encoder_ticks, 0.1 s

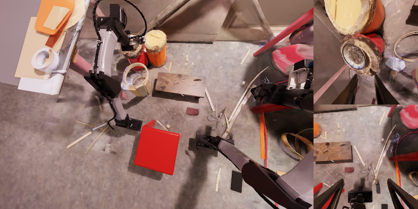R joints -13 77 99 -83 -5 -12, 276 -361 317, 48 -1 -88, -1 -100 1, 93. L joints 3 125 133 -72 -6 79, 510 351 220, 43 12 -90, -86 -24 -45, 36. Camera 67 19 730, 17 14 -98, 21 -97 -11
1896,2924,3169,1099,1986,1917,93,2077,3472,3567,1223,1977,2942,36

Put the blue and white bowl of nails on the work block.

1896,2924,3169,1099,1986,1917,93,2079,3483,3539,1268,1979,2944,36
